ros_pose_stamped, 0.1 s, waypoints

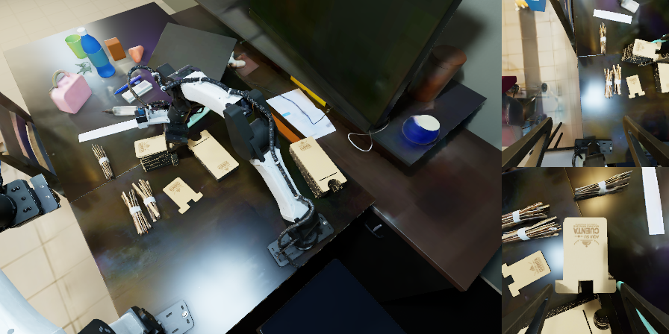R 477 -31 104, 12 50 -86, 98 -22 1, 94. L 273 278 303, 47 0 -89, 3 -100 2, 94. Camera -111 23 767, 45 -29 -85, -53 -85 1
right_pose: {position: {x: 0.4766, y: -0.0306, z: 0.1044}, orientation: {x: -0.751, y: -0.604, z: -0.212, w: 0.163}}
right_gripper: {position: 0.0935}
left_pose: {position: {x: 0.2729, y: 0.2784, z: 0.3030}, orientation: {x: 0.971, y: 0.017, z: 0.240, w: 0.004}}
left_gripper: {position: 0.0940}

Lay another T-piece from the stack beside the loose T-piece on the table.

right_pose: {position: {x: 0.4761, y: -0.0303, z: 0.1020}, orientation: {x: -0.751, y: -0.604, z: -0.212, w: 0.164}}
left_pose: {position: {x: 0.2728, y: 0.2784, z: 0.3032}, orientation: {x: 0.971, y: 0.017, z: 0.240, w: 0.004}}
